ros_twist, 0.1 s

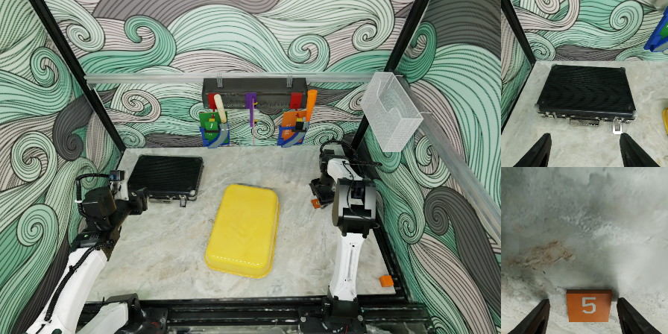R 433 -349 17, 1 0 -100, -96 -28 -1, 62. L 338 325 231, 91 1 -42, 1 -100 -1, 63. Camera -126 -55 908, 64 0 -77, -1 -100 0

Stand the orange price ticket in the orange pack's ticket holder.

right_twist: {linear: {x: 0.005, y: 0.000, z: 0.006}, angular: {x: 0.00, y: 0.00, z: 0.00}}
right_gripper: {position: 0.063}
left_twist: {linear: {x: 0.000, y: 0.000, z: 0.000}, angular: {x: 0.00, y: 0.00, z: 0.00}}
left_gripper: {position: 0.064}
